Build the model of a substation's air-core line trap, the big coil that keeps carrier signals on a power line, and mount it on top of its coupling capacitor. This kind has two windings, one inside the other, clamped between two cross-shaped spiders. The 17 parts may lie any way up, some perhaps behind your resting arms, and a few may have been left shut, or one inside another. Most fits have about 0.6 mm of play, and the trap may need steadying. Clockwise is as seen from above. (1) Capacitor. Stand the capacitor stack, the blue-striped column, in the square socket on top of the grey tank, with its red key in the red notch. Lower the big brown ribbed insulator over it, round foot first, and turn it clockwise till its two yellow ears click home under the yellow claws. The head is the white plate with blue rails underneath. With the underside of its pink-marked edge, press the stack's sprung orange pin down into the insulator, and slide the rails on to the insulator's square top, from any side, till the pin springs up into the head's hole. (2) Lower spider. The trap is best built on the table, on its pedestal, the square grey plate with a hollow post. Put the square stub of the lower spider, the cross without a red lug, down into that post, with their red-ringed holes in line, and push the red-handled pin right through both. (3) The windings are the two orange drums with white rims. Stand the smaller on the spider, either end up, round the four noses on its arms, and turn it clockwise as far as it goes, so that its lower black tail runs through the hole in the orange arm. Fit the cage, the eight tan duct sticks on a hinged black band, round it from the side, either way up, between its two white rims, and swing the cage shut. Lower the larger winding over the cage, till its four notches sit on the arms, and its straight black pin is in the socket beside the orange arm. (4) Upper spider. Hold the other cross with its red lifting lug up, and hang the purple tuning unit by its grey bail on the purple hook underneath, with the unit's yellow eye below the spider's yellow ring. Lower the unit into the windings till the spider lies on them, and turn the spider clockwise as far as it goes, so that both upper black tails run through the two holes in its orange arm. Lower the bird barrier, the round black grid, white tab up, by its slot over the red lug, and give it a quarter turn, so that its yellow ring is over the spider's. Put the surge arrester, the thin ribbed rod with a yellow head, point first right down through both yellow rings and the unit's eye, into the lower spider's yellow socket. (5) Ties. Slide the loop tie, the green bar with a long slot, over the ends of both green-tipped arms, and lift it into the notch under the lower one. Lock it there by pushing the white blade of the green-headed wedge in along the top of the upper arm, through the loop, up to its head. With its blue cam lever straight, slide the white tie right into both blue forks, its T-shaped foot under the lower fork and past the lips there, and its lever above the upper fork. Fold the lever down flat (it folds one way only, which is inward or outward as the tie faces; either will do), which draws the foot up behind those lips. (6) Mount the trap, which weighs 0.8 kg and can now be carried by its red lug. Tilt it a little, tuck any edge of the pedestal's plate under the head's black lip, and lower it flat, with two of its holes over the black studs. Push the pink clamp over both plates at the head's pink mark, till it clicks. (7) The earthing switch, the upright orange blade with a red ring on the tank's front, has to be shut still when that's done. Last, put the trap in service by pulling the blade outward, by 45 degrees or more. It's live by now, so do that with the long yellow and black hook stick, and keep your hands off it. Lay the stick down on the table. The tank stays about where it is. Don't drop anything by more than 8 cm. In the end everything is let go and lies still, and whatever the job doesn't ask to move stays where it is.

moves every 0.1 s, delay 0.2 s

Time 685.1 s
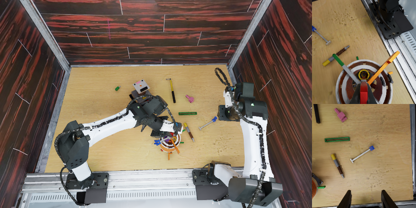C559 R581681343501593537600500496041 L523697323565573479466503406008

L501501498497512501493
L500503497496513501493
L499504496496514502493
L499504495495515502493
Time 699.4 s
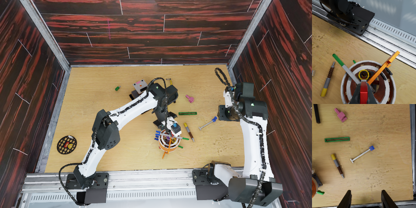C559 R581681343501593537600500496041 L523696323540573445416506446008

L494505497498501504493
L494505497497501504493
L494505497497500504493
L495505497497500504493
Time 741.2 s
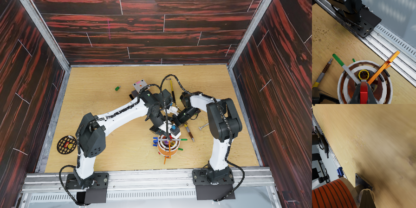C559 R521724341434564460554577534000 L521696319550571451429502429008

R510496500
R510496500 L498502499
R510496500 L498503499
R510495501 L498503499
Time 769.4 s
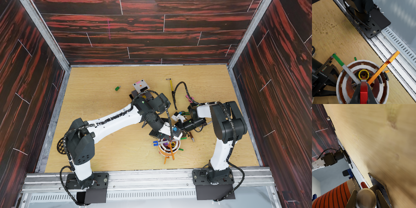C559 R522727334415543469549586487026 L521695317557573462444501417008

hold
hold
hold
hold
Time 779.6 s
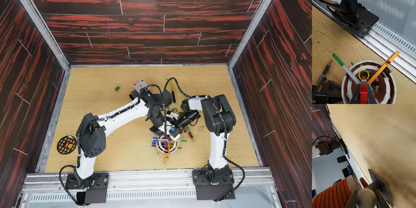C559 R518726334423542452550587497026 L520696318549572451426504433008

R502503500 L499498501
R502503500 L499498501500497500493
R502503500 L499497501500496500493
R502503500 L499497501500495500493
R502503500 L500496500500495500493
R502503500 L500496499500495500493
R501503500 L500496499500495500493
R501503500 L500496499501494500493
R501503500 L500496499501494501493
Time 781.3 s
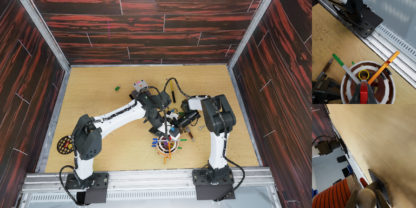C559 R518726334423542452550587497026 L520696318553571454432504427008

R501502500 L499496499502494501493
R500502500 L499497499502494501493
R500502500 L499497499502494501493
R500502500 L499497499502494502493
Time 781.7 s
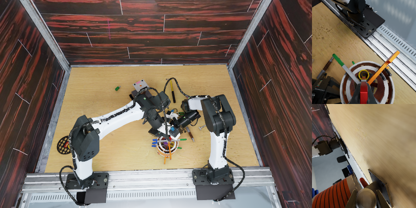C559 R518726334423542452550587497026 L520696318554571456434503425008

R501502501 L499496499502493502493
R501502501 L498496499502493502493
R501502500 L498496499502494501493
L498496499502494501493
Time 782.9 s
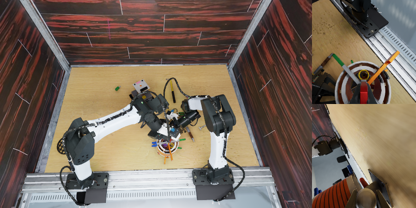C559 R518726334423542452550587497026 L519697316557572460442500418008

L499492502504494500493
L499493503504495500493
L499493503504495500493
L499493503504496499493
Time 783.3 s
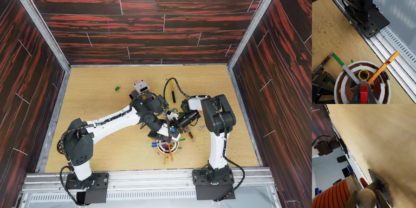C559 R518726334423542452550587497026 L519697316558572461444500417008

L499493502504496499493
L498493502504497499493
L498493502504497499493
L498493502504497500493
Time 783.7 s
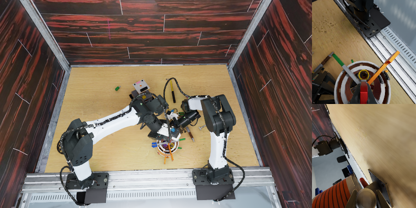C559 R518726334423542452550587497026 L520697316558572462445500416008

L498493502504497500493
L498493502504497500493
L498493502504497500493
L498493502504497500493
L499493503503497499493
L499495503502497499493
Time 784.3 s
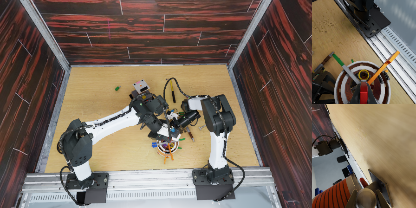C559 R518726334423542452550587497026 L519696316558572463445501416008

L500497504
L501498504
L501498504
L501498504
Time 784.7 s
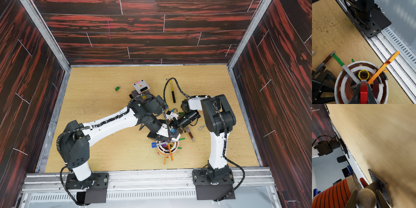C559 R518726334423542452550587497026 L519695316559573464447502415008

L501499504
L501498504
L500498504
L500498503
L500499503
L500499503
L500499503
L500499504
L500499503
L500499503
L500499503
L500499503
L500499503
L500499503
L501499503
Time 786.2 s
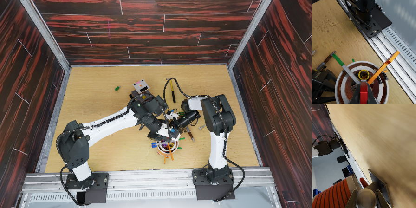C559 R518726334423542452550587497026 L519695316559573465447502415008

L501499502
L501499502
L501499502
L501499501
hold
L501499501
L501499502
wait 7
L501499502
L500498503501498499493
L500498502
L501499500
L499500499500498499493
L499502498
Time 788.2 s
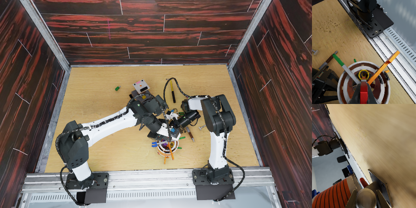C559 R518726334423542452550587497026 L519695317560573467448504415008

L498502499499497500493
L499502499
hold
hold
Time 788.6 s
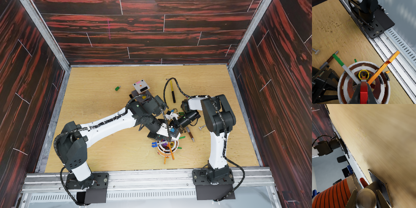C559 R518726334423542452550587497026 L519695316561572468450504414008

hold
hold
hold
hold
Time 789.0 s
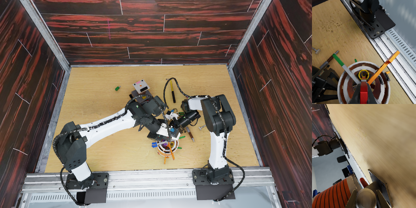C559 R518726334423542452550587497026 L519695317562572468451504413008

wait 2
L500501500
L500502500
L500503500
L500504500
L500504500
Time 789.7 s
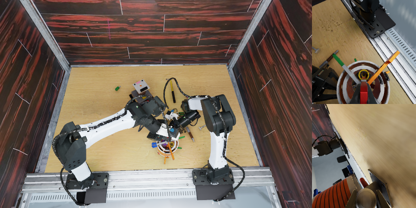C559 R518726334423542452550587497026 L519695316562572469451504413008

L500504500
L501504500
L501504500
L501503500
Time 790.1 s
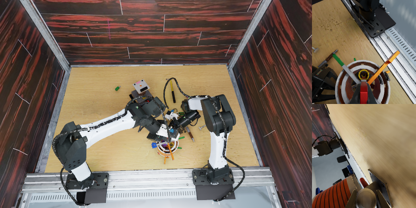C559 R518726334423542452550587497026 L519696316562572469451504413008

hold
hold
hold
L500501500
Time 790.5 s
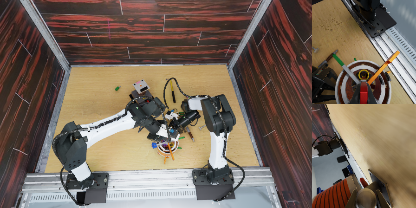C559 R518726334423542452550587497026 L519697316562572469451504413008

L500500500
L499502500500499502493
L498505500
L498506500
L496508500499499503493
L496509499499499504493
L496508499499499504493
L496508499499499504493
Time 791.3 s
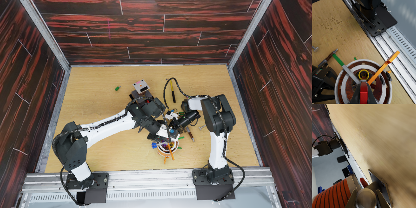C559 R518726334423542452550587497026 L519698317562572469452504412008

L496508499499500504493
L496508499499500504493
L496508499499500504493
L496508499499500504493
L496508499499500504493
L496508499499500504493
L496508499499500504493
L496507499499500504493
L496507499499500504493
L496507499499500504493
L496507499499500504493
L496507499499500504493
L496507499499500504493
L496507499499500504493
L496507499499500503493
L496507499499500503493
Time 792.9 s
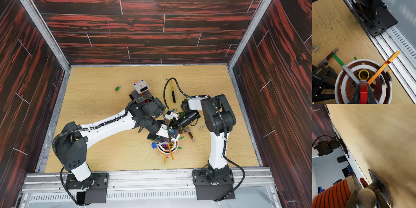C559 R518726334423542452550587497026 L519698317562573470452504412008

L496506499
L496507499
L496506499
L496506499
L496507499
L496507499
L496507499
L496506499
R499500500 L496506499
R497498500500499501490 L496506499
R497498501500498501490 L497506499
R497498501 L497506499
R496498501500497501490 L497506499
R496498501501497500490 L497506499
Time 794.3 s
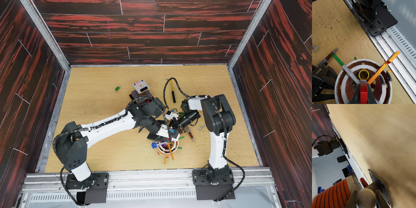C559 R518726334423542451550587496026 L519698317561573470452504412008

R495498501501497500490 L497506499
R496498501501497501490 L497506499
R495498501501497501490 L497506499
R495498501500497501490 L497506500
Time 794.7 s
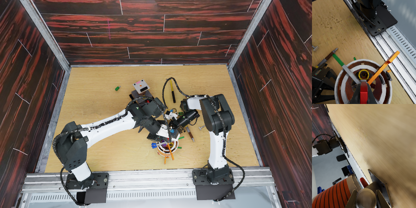C559 R518726334424542450550587497026 L519698317561573470452503412008

R495498501500497500490 L498506500
R495498501500497500490 L498506499
R495498501500497500490 L498506500
R495498501500497500490 L498506499
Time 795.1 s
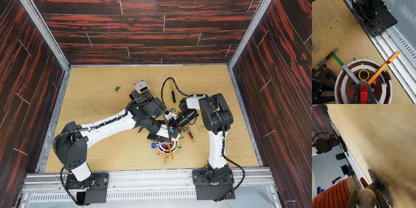C559 R517726334426542448550587499026 L519698317561573470452503412008

R495498501500497500490 L498506499
R495498501501497501490 L497506500
R495498500500497501490 L497506499
R495498501500497500490 L498506499
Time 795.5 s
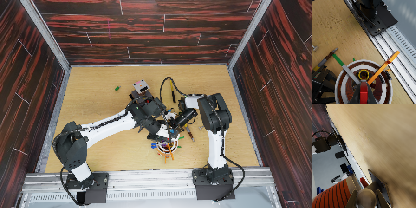C559 R516726334427542446550587500026 L519698317561573470452503412008

R495498501500497500490 L498506499
R495498501500497500490 L498506499
R495498500500497500490 L497506499
R494498500500497500490 L497506499
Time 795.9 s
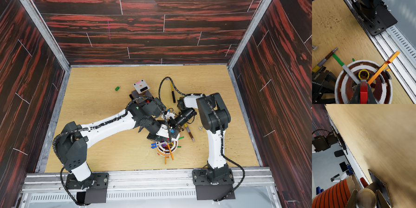C559 R516726334428542444550587501026 L519698317561573470452503412008

R494498500500497500490 L498506499
R494498500500497500490 L498506499
R494498500500497500490 L498506499
R494498500500497500490 L498506499
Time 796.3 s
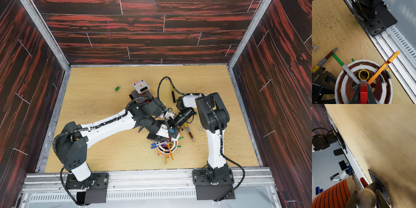C559 R515726334430542443550587502026 L518698317561573470452503412008

R494498500500497500490 L498506499
R494498500500497500490 L498506499
R494498500500497500490 L498506499
R494498500500497500490 L499506499
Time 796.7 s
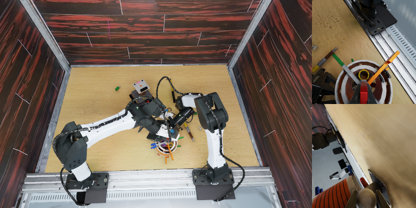C559 R515726334431542441550587503026 L518698317561574470452503412008

R493498500500497500490 L499506499
R493498500500497500490 L499506499
R493498500500497500490 L499506499
R493498500500497500490 L499506499
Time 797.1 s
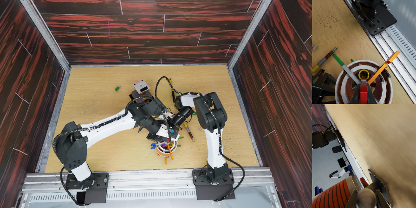C559 R514726334432542440550587504026 L518698317560574470452503412008

R493498499500497500490 L499506499
R493498499500497500490 L499506499
R493498499500497500490 L499506499
R493498499501496500490 L500506499
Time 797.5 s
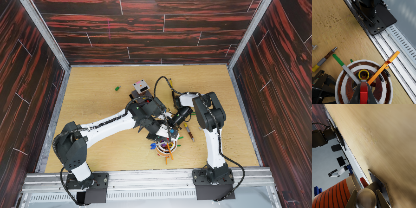C559 R514726334433542438550587505026 L518698317560574469452503412008

R493498499500496500490 L500506499
R493498499500497500490 L500506499
R494498499 L500506499
R494498500 L500506499
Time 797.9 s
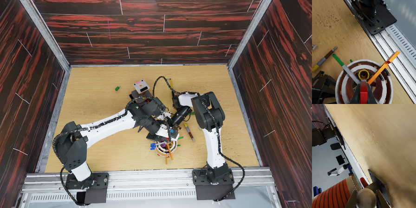C559 R513726334435542437549587506026 L518698317560574469452503412008

R494498500 L500506499
R494498500 L500506499
R495498500 L500506499
R495498500 L500506499
R495498500 L500506499
R495498500 L500506499
R495498500 L500506499
R495498500 L500506499
R495498500 L500505499
R495498500 L499504500499501501493
R495498500 L499504500499503501493
R495498500 L498504499499504501493
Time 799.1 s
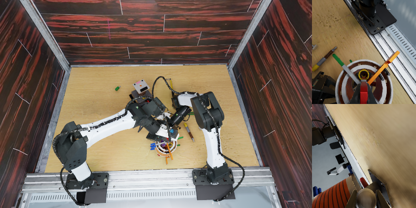C559 R513726333436542436549587507026 L518698317560574469452503412008

R496498500 L498504499499504501493
R496498500 L498504498499505501493
R496499500 L498504498498506501493
R496499500 L499504498498507501493
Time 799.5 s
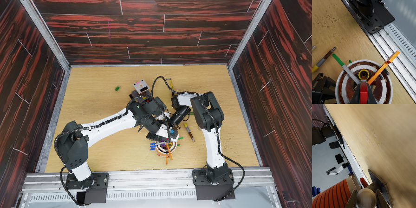C559 R513726333436542436549587508026 L518698317558575468449503414008

R496499500 L499505497498507501493
R496498500 L499505497498507501493
R496499500 L499505497498507500493
R496499500 L499505497498507500493
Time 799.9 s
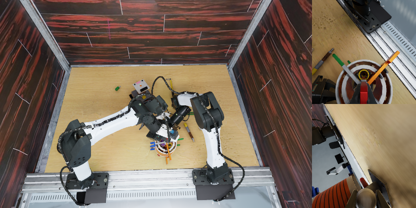C559 R513726333436542436549587508026 L518698316555575465444503417008

R496498500 L499505497497507500493
R496498500 L499505498498508500493
R496499500 L499505499498507500493
R496498500 L499505498498506500493
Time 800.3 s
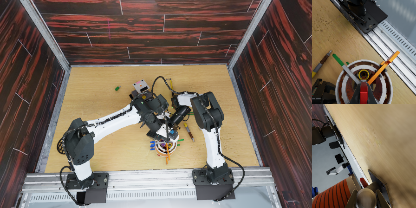C559 R513726333436542436549587508026 L518698316553575461439502421008

R496498500 L499504498498506500493
R496499500 L499505499498506501493
R496499500 L499505499498505501493
R496499500 L499505499499505500493
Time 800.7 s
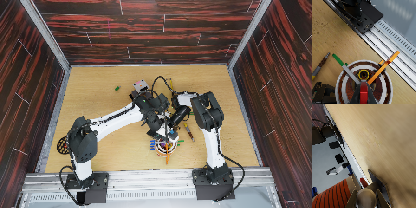C559 R513726333436542436549587508026 L517698316551575458434502425008

R497498500 L499505499499504499493
R497498500 L500505499500504499493
R497498500 L500505499500503499493
R497498500 L500505499
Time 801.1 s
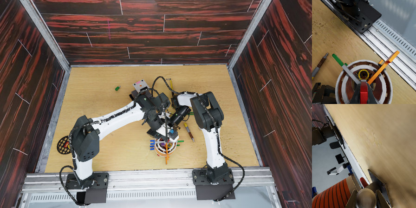C559 R513726333436542436550586507026 L517698316549575456433501426008

R497498500 L500505499
R497498500 L500505499
R497498500 L500505499
R497498500 L500505499
R497498500 L500504499
R497498500 L500504499
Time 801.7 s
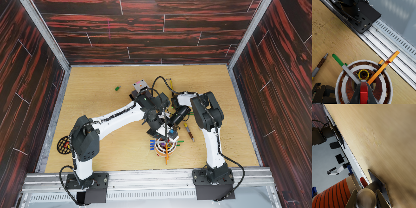C559 R513726333436542436550586507026 L517698316549575456432501426008

R497498500 L500501499499499498493
R497498500 L499499500497495496493
R496489500495504501490 L504489499495495492493
R495481500489508501490 L510479499494495488493
R495481500490508502527 L511479499495496490516
R495482500490507501527 L510479498495497491516
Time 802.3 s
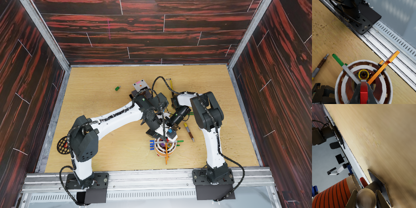C559 R513726333436542435550586507026 L517698316552573455433502426008

R495482500490507502523 L510479498496497491513
R495481500490507502500 L511477499496497490500
R495481500490507502500 L511478499496497490500
R495481500491507502500 L511478499497498490500
